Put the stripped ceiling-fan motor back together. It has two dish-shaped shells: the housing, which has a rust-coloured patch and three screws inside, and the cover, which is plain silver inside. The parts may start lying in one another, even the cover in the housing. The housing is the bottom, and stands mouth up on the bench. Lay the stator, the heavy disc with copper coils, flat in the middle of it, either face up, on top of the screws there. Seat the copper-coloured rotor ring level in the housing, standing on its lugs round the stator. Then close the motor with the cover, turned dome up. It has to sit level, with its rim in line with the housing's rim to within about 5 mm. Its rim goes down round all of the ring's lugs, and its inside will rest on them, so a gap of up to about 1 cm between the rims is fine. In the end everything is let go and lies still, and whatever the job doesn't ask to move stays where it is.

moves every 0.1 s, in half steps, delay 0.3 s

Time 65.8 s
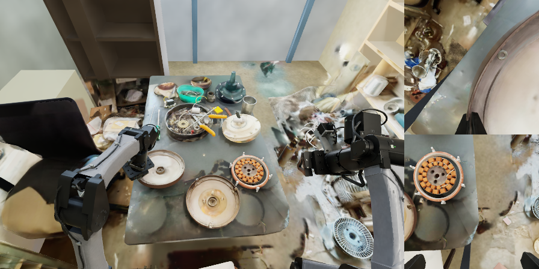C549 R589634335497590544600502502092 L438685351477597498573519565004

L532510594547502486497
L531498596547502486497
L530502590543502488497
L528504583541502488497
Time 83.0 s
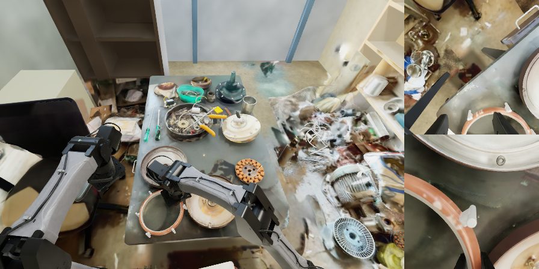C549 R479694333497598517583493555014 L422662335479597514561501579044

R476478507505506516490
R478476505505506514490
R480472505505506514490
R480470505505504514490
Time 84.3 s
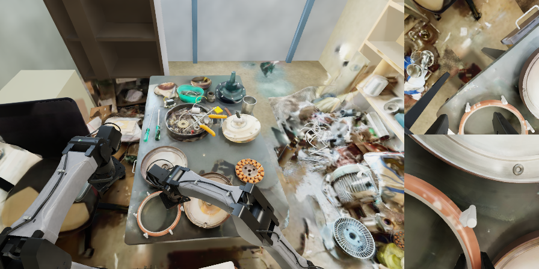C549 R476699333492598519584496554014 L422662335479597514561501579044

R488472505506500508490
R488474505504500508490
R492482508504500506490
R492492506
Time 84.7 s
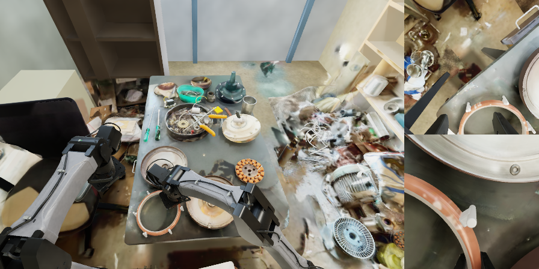C549 R476698334492598520585497553014 L422662335479597514561501579044

R494500504
R496500502
R496500504
R496500502
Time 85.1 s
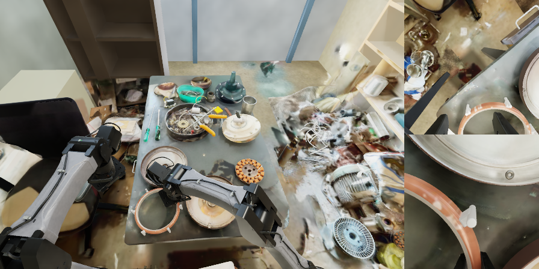C549 R475695334489597521585498553014 L422662335479597514561501579044

R496502502
R496502502
hold
R500504500
R500506500
R502508498
R502508498
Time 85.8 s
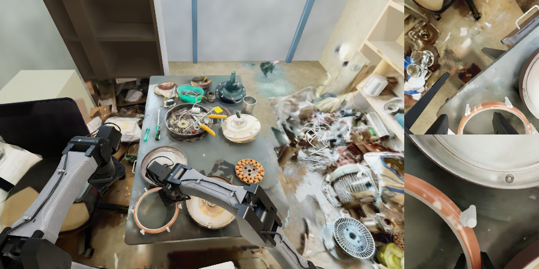C549 R474694335488597522585499553014 L422662335479597514561501579044

R500522500
R500534502
R500538502
R504548498
R508556494496500494490
R512562493494500492490
R514560493494500490490
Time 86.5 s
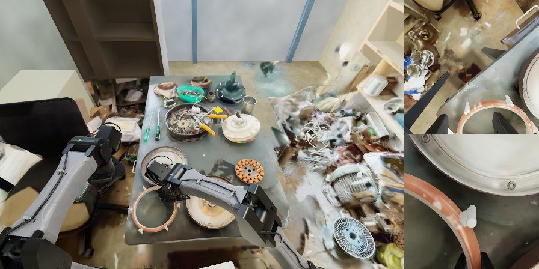C549 R472693336485596524585500553014 L422662335479597514561501579044

R512560493494500492490
R512564491494498492490
R514570491494498490490
R517566489492498490490
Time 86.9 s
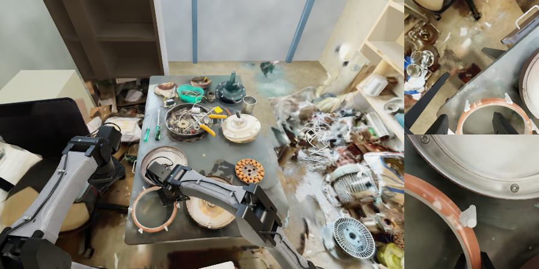C549 R472695336484596524585500553014 L422662335479597514561501579044

R514558491494498490490
R514556491494498490490
R514556491492498490490
R517556489492498490490
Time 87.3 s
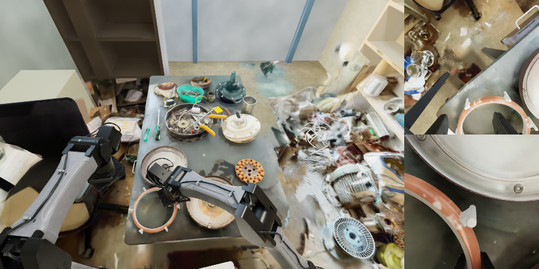C549 R472697336484596524585501553014 L422662335479597514561501579044

R517556489493498488490
R517552489492498490490
R512536491494498492490
R508518494498500494490
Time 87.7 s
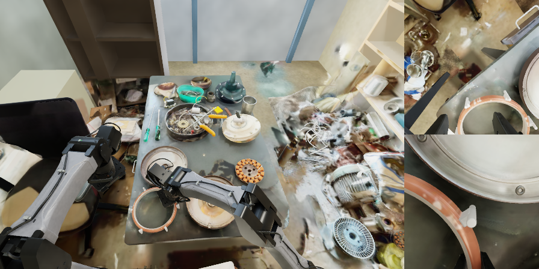C549 R472698336484596524585501553014 L422662335479597514561501579044

R510512496498500494490
R512512497498500494490
R512512497498500494490
R510512496498500494490
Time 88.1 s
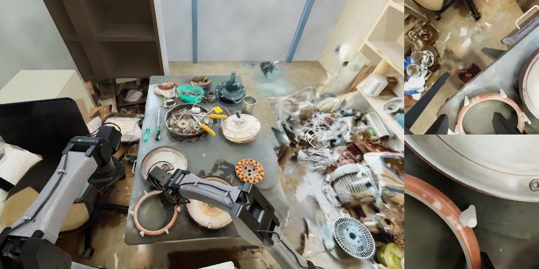C549 R472702335485596522585501553013 L422662335479597514561501579044

R510512496498500494490
R510510496498500494490
R510510496498500494490
R510510496498500494490
R510510496498500494490
R510510496
R510510496
R510510496
R508510498
R506508498
R506508498
R506508498
R506508500
R506508498
R506508498
R506508498
R506508498
R506508498
R506508498
R506508498500500496524
R506508498500500496524
R506506498500500498519
R498486502
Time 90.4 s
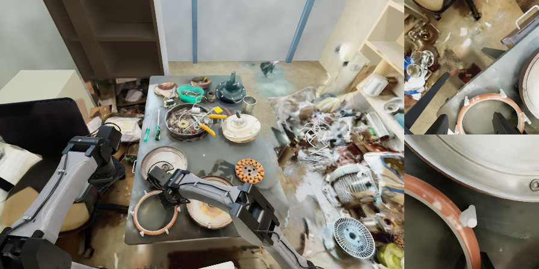C549 R472703335486597522585501553015 L422662335479597514561501579044

R498488500
R498488500
R498474500
R498460500
R496444500
R498428500
R490404504504500506500
R484386507506500510500
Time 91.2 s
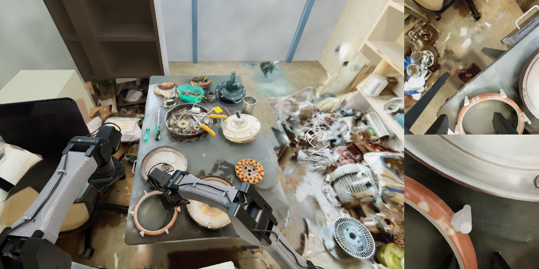C549 R473705335489597521585499553036 L422662335479597514561501579044

R509390520506506510500
R539406530506510508500
R558418533506514506500
R572414545510518508487
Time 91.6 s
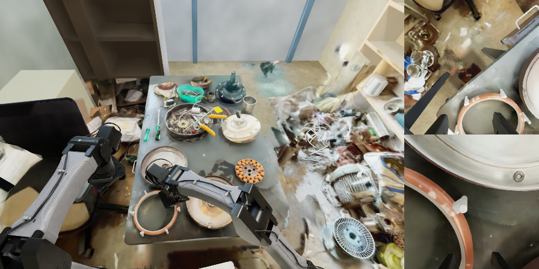C549 R474699334492598520585497553036 L422662335479597514561501579044

R574406552513518513487
R572410551513516513493
R572420553515516513491
R570428553515516513491
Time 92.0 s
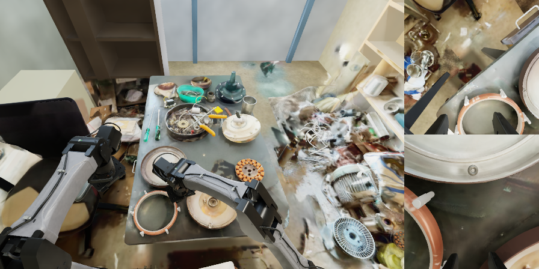C549 R483695338497598519588494547027 L422662335479597514561501579044

R564430551517516515495
R559428557519516517493
R557426563521516519493
R553428565523514519500
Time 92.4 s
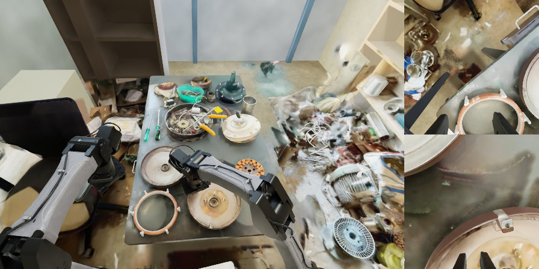C549 R498694344503598518591490539015 L422662335479597514561501579044

R555432565523514517494
R557434563525514517494
R555436563525514515500
R557438565525514515500
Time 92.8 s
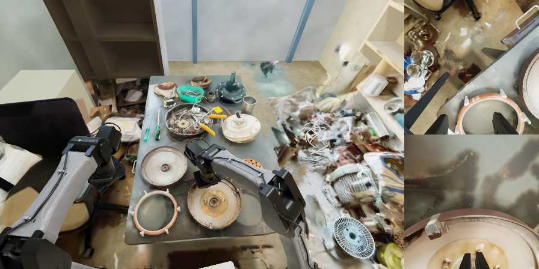C549 R511693350506598518594488531003 L422662335479597514561501579044

R555440567525514515500
R551442563525514515500
R534440552525510515500
R522442547527508515500
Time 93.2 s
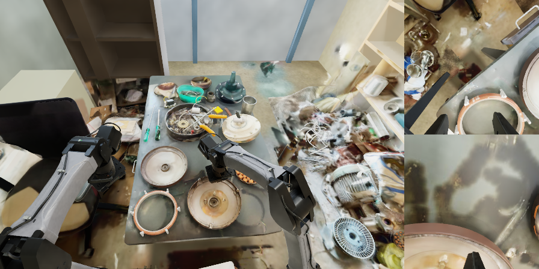C549 R523694356509598519596487523000 L422662335479597514561501579044

R514444545527506515500
R514448545525506513500
R514446545525506513500
R510446543525506513500
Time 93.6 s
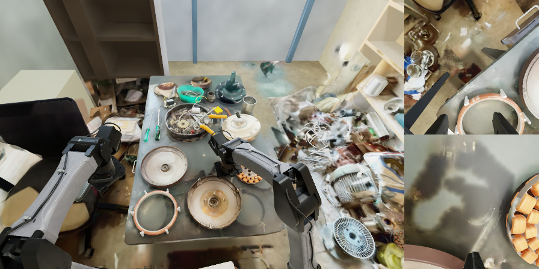C549 R531695360511597519597486517000 L422662335479597514561501579044

R506448538523506513500
R504448536523504513500
R504448538523504513500
R506450536523504513500
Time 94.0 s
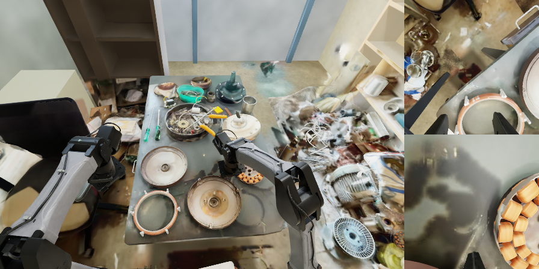C549 R535697363512597520598485514000 L422662335479597514561501579044

R502448536523504513500
R498448534523504513500
R492444532523502513500
R491444530523502513500
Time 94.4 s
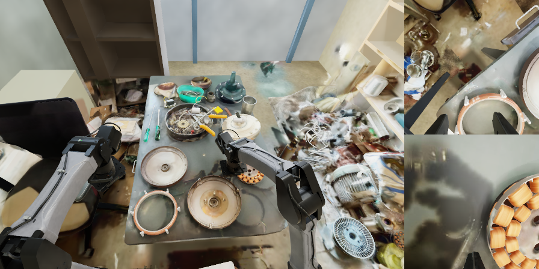C549 R537698364512597521598485513000 L422662335479597514561501579044

R491442530523502513500
R491442530521502513500
R493442528521502511500
R493452520516502509500
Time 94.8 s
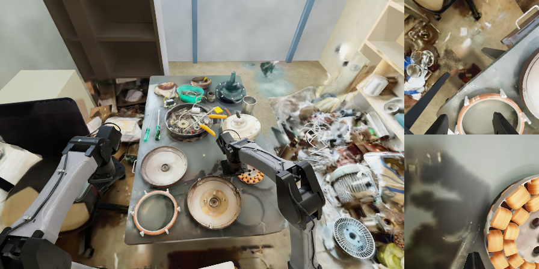C549 R538698364512597521598485512000 L422662335479597514561501579044

R493470514510500506500
R496488506
hold
hold
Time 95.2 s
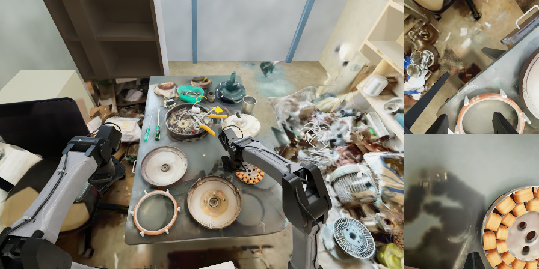C549 R537692367508595530599489510000 L422662335479597514561501579044

hold
R502520498
R506538496500498500500
R506554494
R504560492
R498556498
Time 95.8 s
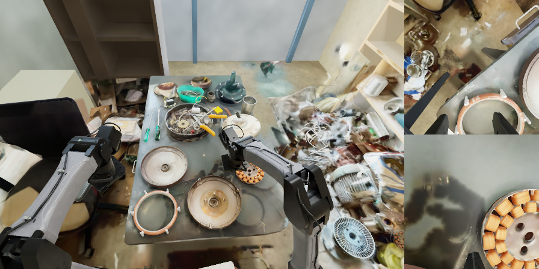C549 R537691368507595531599489510000 L422662335479597514561501579044

R496558502
R498550498
R500544496
R514540497494498498500
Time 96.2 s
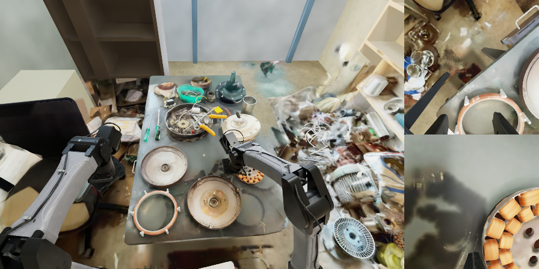C549 R538697368507594532599489510000 L422662335479597514561501579044

R528540495492498498500
R548540494490498498500
R556534495490498498500
R574528498492498498500
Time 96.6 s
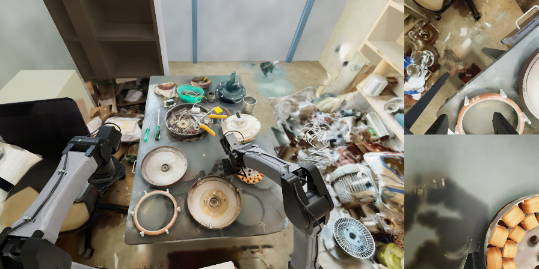C549 R539698369506594534599490510000 L422662335479597514561501579044

R596524499492500494500
R608518497492502492500
R602512497494502490500
R582508496496500492500
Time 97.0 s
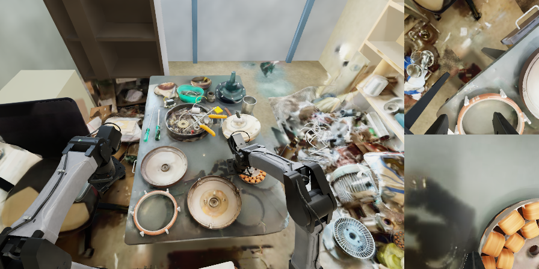C549 R544701370502594533599493512000 L422662335479597514561501579044

R550506492498496492500
R538506494498496494500
R536504494498498496500
R540504496
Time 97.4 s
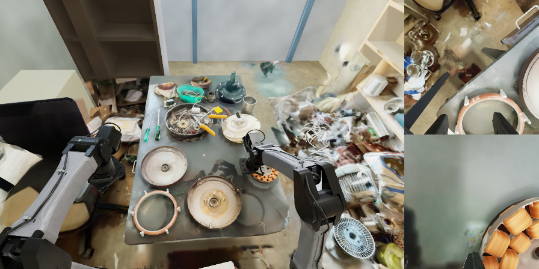C549 R558703372504595531599492510000 L422662335479597514561501579044

R544506496
R538506496498502494500
R534506494498502494500
R534506494498502494500
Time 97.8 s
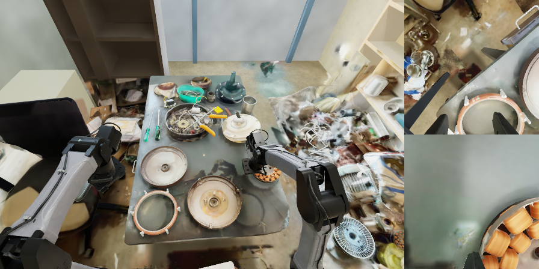C549 R560702372503595531599492512000 L422662335479597514561501579044

R536506494498502494500
R540506494498502494500
R536506494498502494500
R528506493498502494500
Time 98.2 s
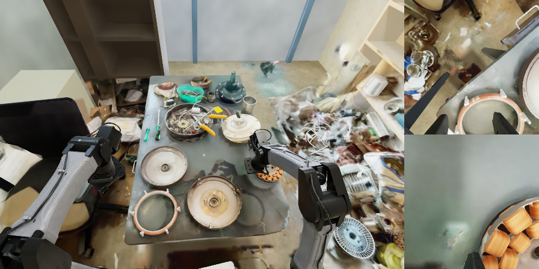C549 R563702372503595531599492513000 L422662335479597514561501579044

R522506493498502494500
R520506493498504494500
R520506493498504494500
R520506493498504494500
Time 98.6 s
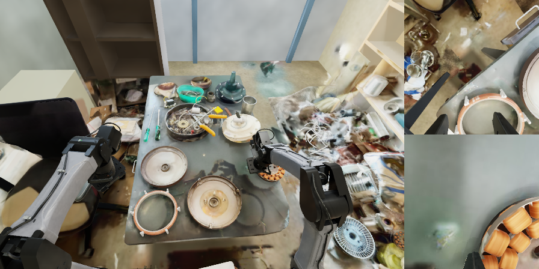C549 R565702372503595531599492513000 L422662335479597514561501579044

R520506493498504494500
R518506493498502494500
R516504493
R510504494
R506502496
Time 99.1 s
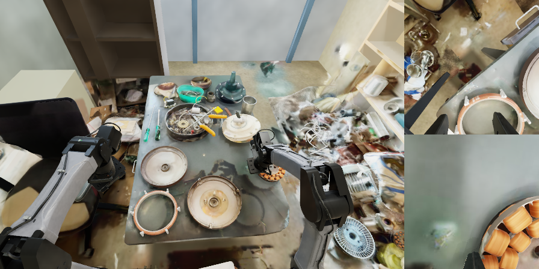C549 R565703372504595531599492513000 L422662335479597514561501579044

R502500498
hold
hold
hold
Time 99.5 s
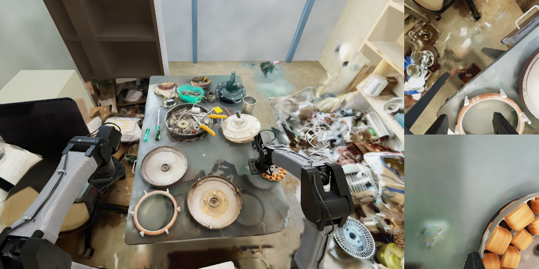C549 R567703372506595531599490512000 L422662335479597514561501579044

R480484497
R460466496
R458424496
R458382500
R468376504503504522514
R476394497500508540510
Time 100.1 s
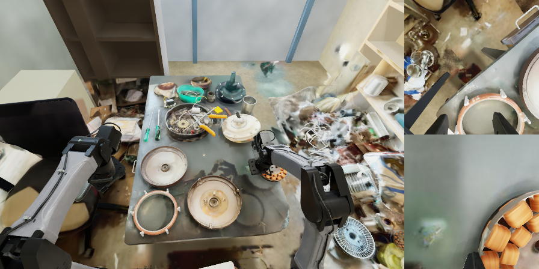C549 R568702371509595530599487511000 L422662335479597514561501579044

R491434484491508554516
R501460478487508563508
R501468482489506570515
R493462488495504572511
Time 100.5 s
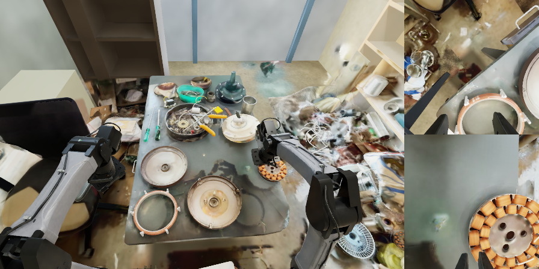C549 R569685373508594534599489507013 L422662335479597514561501579044

R486456493500500574515
R486454497502498574510
R488454501506498574515
R488456503506498574511
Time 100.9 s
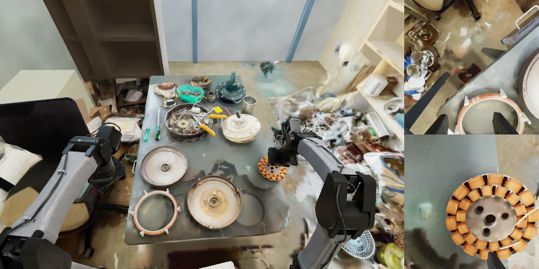C549 R580685369493596527599509495029 L422662335479597514561501579044

R488464503504498576515
R490472504504498576510
R492484504502498578506
R492488502502498578500
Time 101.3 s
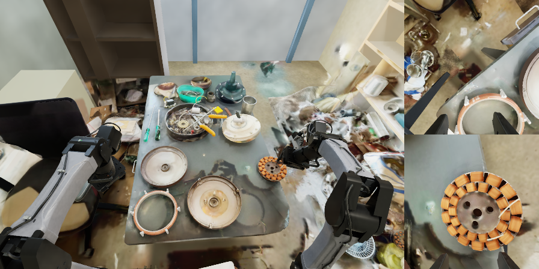C549 R589682367472591530593533486048 L422662335479597514561501579044

R476484509505494564500
R473480511507496560500
R471476513507496558500
R477478515507498558500
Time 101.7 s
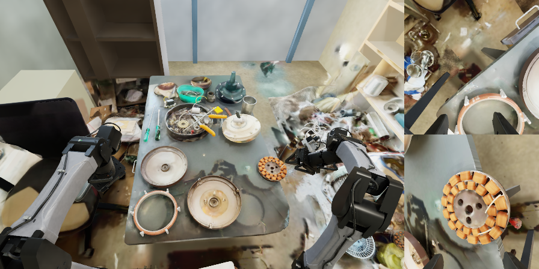C549 R599682366451581532579557478058 L422662335479597514561501579044

R479480513508498552500
R473482513508500548500
R467482514508498546500
R469484519508500546500
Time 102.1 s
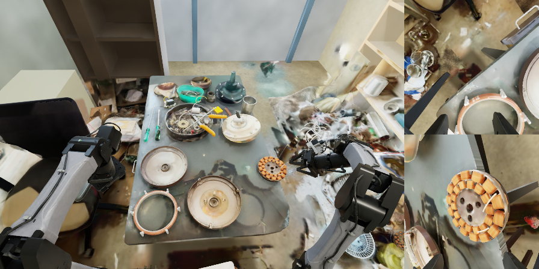C549 R602683365440573533570568477058 L422662335479597514561501579044

R473486519506502546500
R477488517506502544500
R477484519508504544500
R475480521508502540500
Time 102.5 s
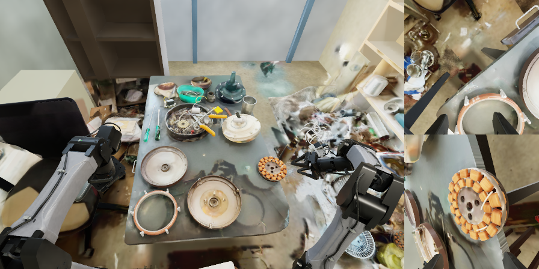C549 R603684364434567533563574476058 L422662335479597514561501579044

R471478521508502536500
R469474521508502532500
R467474520507502530500
R467474520507502530500
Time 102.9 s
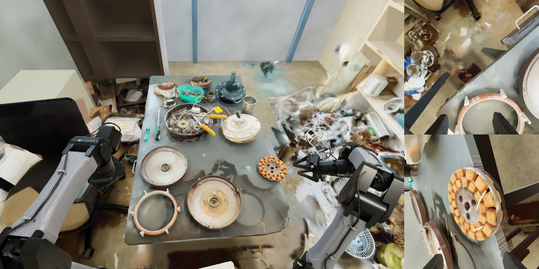C549 R604686364430563534557578475058 L422662335479597514561501579044

R469476521507500530500
R471476519507500528500
R475478517507502522500
R479478513507502518500
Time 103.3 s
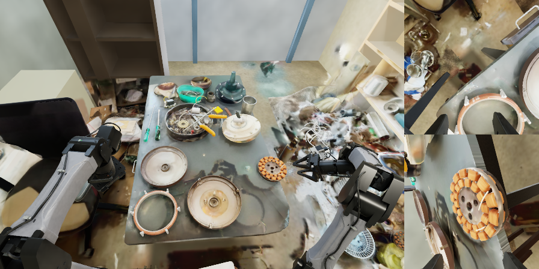C549 R604686364428560534555580475058 L422662335479597514561501579044

R483480511507502512500
R488484509506502510500
R492490506504500506500
R496496504
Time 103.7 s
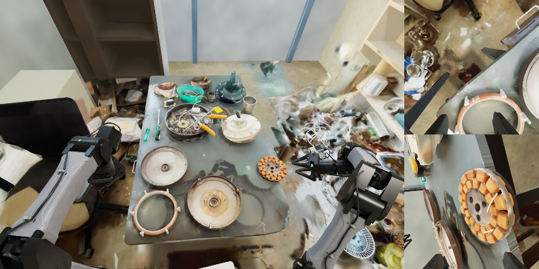C549 R603684365424554535548584476058 L422662335479597514561501579044

hold
hold
hold
hold
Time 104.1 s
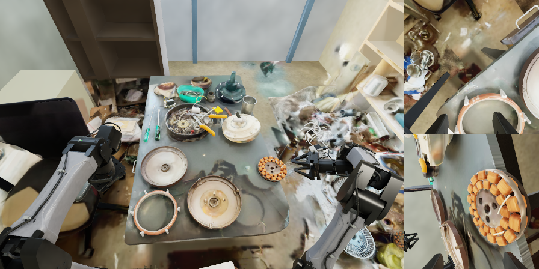C549 R601683366422550537545586477058 L422662335479597514561501579044

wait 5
R496526500
R494552500
R492576500
R490594500
R492596504
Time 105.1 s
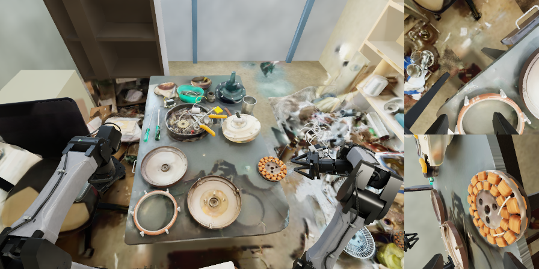C549 R601683366422550537545587478058 L422662335479597514561501579044

R494592506504502496505
R498564508504502494505
R500538506504504496500
R494522510502504496500
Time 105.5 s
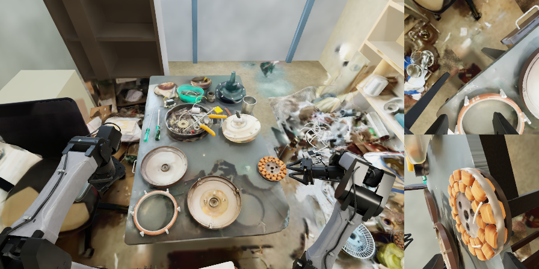C549 R599696366421550535544587477059 L422662335479597514561501579044

R483518511
R473518513
R471516515
R473512515
